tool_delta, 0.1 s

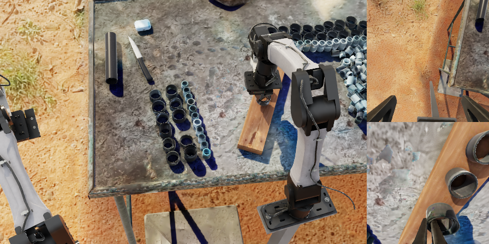R 233 1187 809, -1 100 1, 100 1 10, 7. L -403 959 550, -14 89 44, 95 0 31, 92. Camera 1255, 0 86 52, 100 0 0

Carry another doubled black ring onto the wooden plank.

R502499511499498497494 L500500500
